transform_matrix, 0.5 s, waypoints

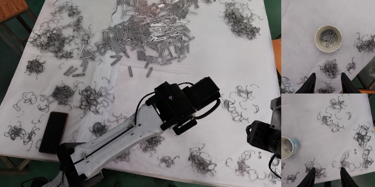R 283 -339 220, 39 -8 -92, -20 -98 0, 45. L 304 -106 192, 17 -22 -96, -79 -61 -1, 45. Camera 151 2 761, 35 4 -93, 14 -99 1
right matrix: 0.898 -0.199 0.393 0.283 -0.183 -0.980 -0.078 -0.339 0.400 -0.002 -0.916 0.220; gripper: 0.045
left matrix: 0.586 -0.791 0.175 0.304 -0.760 -0.612 -0.217 -0.106 0.279 -0.005 -0.960 0.192; gripper: 0.045

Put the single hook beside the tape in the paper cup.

right matrix: 0.897 -0.199 0.394 0.284 -0.183 -0.980 -0.078 -0.339 0.401 -0.002 -0.916 0.220
left matrix: 0.590 -0.791 0.164 0.305 -0.764 -0.612 -0.204 -0.107 0.262 -0.005 -0.965 0.184
